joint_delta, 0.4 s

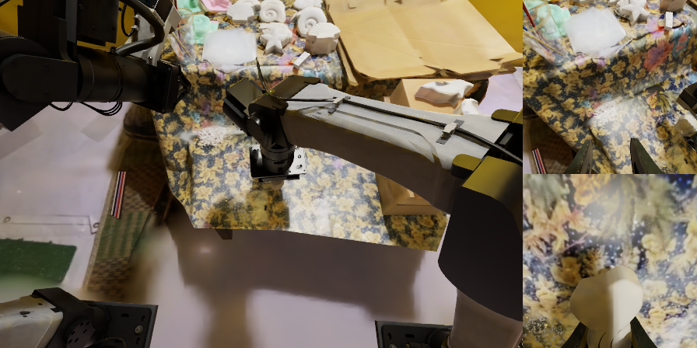R joints 46 122 96 -60 6 39, 306 -15 53, 13 -2 -99, 13 -99 4, 31. L joints -22 82 74 -38 -1 -1, 376 161 236, 65 -24 -72, -35 -94 -1, 34. Camera 59 -9 551, 44 5 -90, 6 -100 -3

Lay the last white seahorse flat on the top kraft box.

R500491522492500500494 L500500500500500500501
